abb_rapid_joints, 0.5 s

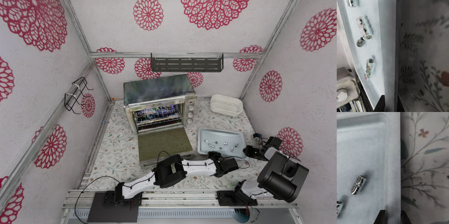R joints -41 83 36 -21 -24 -22, 258 -436 32, 52 9 -85, -18 -96 -21, 19. L joints -77 145 116 -39 -47 30, 240 -207 28, 77 -9 -63, -62 11 -78, 10. Camera -125 51 886, 64 1 -77, 0 -100 -1
T_ROB_R: MoveAbsJ [-40.8,83.0,35.9,-21.2,-23.7,-22.4], vmax, fine, tool0;
T_ROB_R: g_MoveTo 19.0;
T_ROB_L: MoveAbsJ [-77.3,145.5,116.4,-39.3,-46.7,30.3], vmax, fine, tool0;
T_ROB_L: g_MoveTo 9.9;

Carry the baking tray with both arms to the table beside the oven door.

T_ROB_R: MoveAbsJ [-40.1,84.6,34.5,-15.6,-24.3,-23.5], vmax, fine, tool0;
T_ROB_R: g_MoveTo 13.9;
T_ROB_L: MoveAbsJ [-77.0,147.5,115.6,-35.9,-47.4,30.4], vmax, fine, tool0;
T_ROB_L: g_MoveTo 0.0;
